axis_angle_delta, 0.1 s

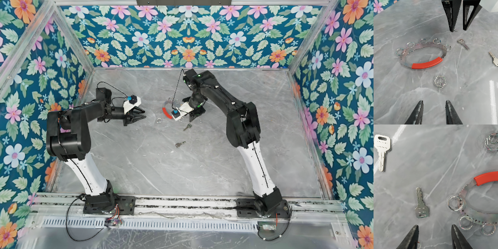R 389 -5 54, -13 30 -95, 81 58 7, 38. L 388 207 76, 26 -84 -48, -95 -31 1, 26. Camera -117 -24 879, 49 3 -87, 2 -100 -2

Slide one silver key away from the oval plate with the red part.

right position: -1.4 -0.6 -1.2; rotation: -0.68 0.73 0.12 5.0; gripper: 3.8
left position: 0.0 0.0 0.0; rotation: 0.00 0.88 0.47 0.1; gripper: 2.6
